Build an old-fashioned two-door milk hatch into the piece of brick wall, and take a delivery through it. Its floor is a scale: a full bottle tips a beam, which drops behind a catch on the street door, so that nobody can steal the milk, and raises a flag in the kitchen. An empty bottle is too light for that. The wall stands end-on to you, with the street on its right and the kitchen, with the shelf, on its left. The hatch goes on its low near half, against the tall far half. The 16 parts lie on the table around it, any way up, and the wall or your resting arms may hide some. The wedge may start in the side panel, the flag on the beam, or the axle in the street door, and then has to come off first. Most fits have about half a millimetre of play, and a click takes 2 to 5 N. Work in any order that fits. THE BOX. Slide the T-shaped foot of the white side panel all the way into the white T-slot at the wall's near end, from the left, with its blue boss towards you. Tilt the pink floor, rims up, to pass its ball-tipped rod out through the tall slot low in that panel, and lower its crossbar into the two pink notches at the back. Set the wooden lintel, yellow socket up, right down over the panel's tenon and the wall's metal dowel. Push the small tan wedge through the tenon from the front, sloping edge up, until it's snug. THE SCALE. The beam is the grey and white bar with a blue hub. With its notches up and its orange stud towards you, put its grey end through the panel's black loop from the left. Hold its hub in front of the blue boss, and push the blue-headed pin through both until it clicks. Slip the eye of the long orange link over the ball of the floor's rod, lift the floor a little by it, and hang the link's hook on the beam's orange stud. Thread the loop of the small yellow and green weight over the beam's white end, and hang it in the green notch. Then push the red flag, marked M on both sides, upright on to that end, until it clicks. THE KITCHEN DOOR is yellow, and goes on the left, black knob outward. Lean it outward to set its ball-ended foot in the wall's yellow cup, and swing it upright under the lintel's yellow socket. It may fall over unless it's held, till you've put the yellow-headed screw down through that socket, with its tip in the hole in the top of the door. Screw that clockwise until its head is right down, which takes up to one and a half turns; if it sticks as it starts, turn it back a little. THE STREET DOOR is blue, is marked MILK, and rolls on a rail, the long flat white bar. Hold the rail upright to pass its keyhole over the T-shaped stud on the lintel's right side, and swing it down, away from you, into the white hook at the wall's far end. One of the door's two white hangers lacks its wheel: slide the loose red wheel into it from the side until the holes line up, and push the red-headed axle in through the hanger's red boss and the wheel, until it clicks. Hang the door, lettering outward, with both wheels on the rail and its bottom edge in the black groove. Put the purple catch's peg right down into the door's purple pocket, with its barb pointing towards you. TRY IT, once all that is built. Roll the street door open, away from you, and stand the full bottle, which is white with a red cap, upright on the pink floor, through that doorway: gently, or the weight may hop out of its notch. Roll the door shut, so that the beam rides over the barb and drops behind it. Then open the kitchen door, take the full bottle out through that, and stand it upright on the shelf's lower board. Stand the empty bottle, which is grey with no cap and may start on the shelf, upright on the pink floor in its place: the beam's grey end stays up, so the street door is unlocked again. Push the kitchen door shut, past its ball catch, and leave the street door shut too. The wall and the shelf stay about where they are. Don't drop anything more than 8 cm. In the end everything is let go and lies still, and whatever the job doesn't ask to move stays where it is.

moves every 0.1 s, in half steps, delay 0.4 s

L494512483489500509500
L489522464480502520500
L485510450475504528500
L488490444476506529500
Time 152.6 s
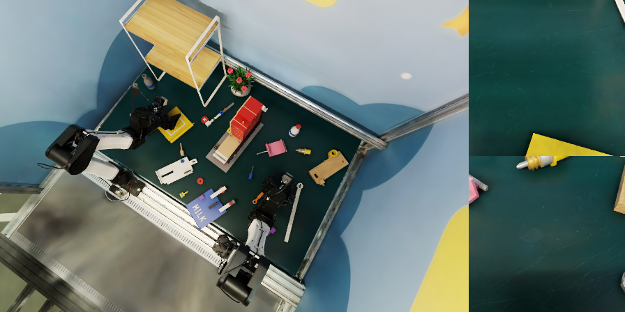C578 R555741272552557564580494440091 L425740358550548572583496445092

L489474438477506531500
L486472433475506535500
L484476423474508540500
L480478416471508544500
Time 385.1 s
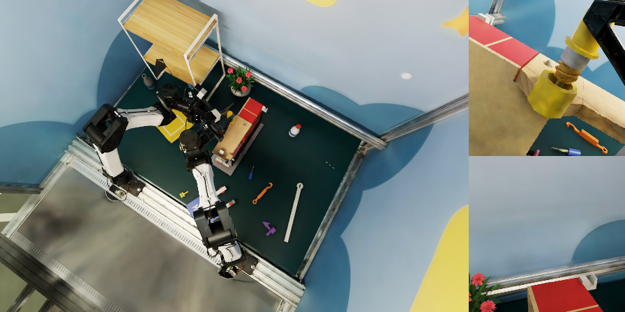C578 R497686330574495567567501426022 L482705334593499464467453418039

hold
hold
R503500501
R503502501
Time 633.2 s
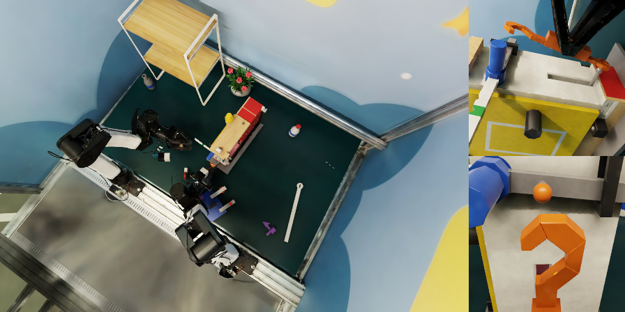C578 R479730289560507580580501440011 L454722308592510462482597481050

R503502505
R506502510
R508502512501500497490
R509500514
R508500516
R510498515
R508498512
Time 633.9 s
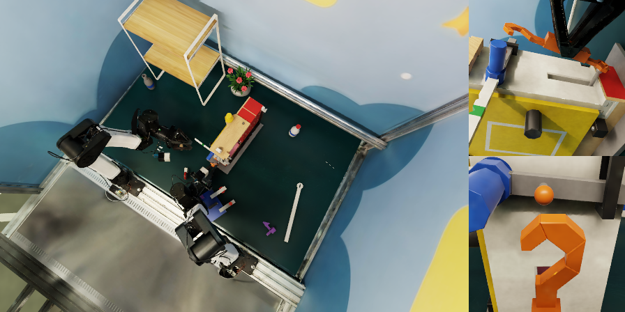C578 R479730290560506580580501440011 L454722308592510462482597481050

R502500506
R498500504
R498500504
hold
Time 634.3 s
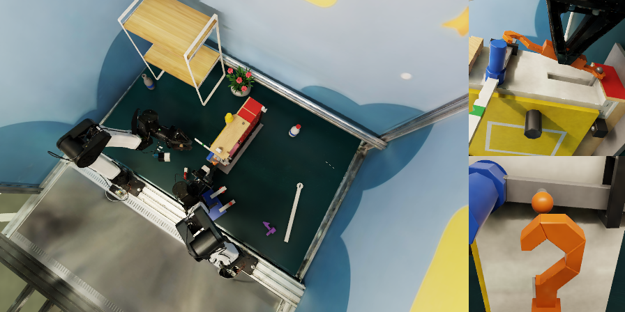C578 R481730291561505579579500439011 L454722308592510462482597481050

hold
hold
hold
hold
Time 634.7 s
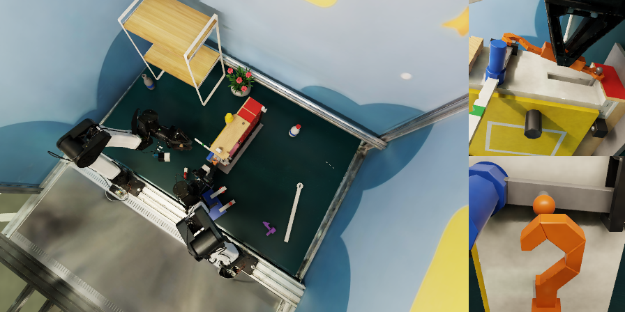C578 R481730292560506580580500440011 L454722308592510462482597481050

hold
R501492497502500503490
R502486496505500504490
R504478495506500506490
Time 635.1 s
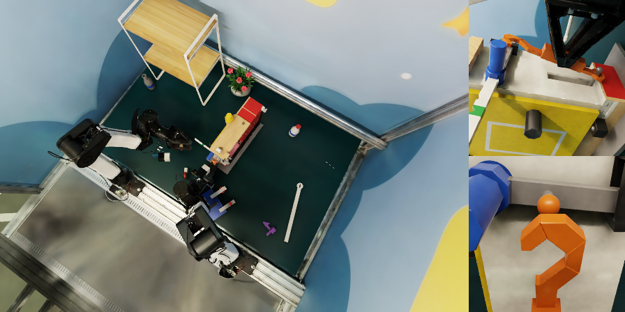C578 R481730292560506580580500440011 L454722308592510462482597481050

R504470495509500506490
R504472495507500507490
R503476493506500506490
R505484492
R505490492
R505490492
R505490492
R503492493
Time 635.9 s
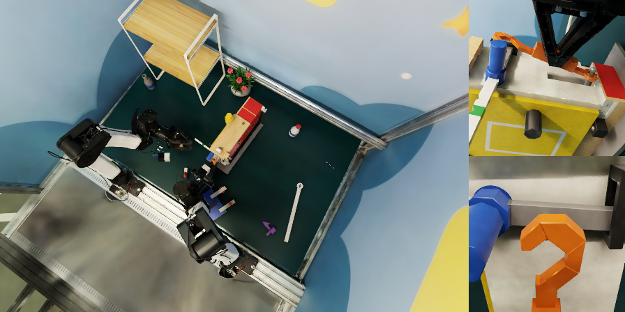C578 R480728292560505580580503440011 L454722308592510462482597481050

R502496496
hold
hold
hold
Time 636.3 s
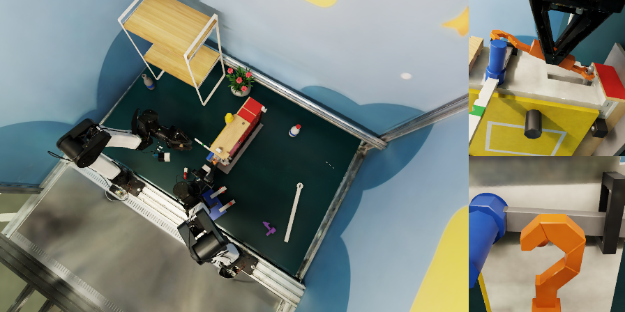C578 R481727292559505580580504440011 L454722308592510462482597481050

hold
hold
R500508500493500500490
R501514502487500501490
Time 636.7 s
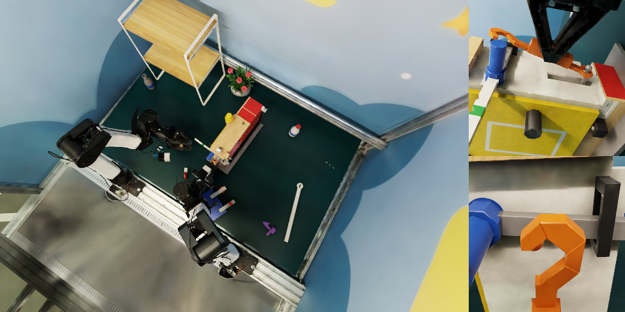C578 R481726291559505580580505440011 L454722308592510462482597481050

R502512503486500504490
R502506506489500505490
R504506507489500505490
R504506507489500505490
R504504507487502506490
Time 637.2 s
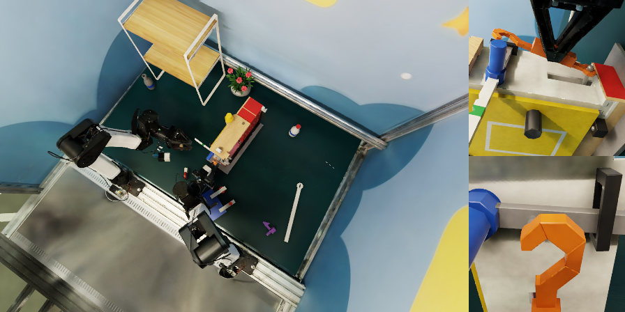C578 R481727291559508580580503441011 L454722308592510462482597481050

R504502507487502506490
R505498508487502506490
R505496508488502508490
R505494511491502508490
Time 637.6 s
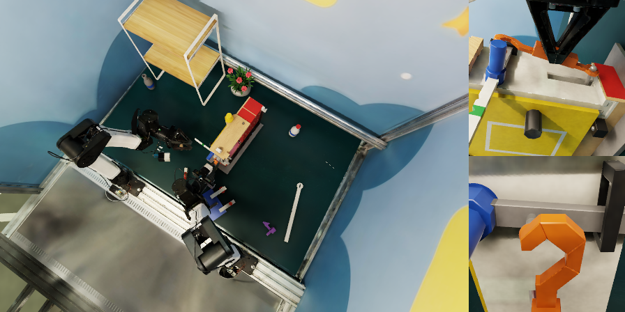C578 R482728291558514580581503441011 L454722308592510462482597481050

R503490512493502507490
R500490512496502505490
R499490510
R498492508
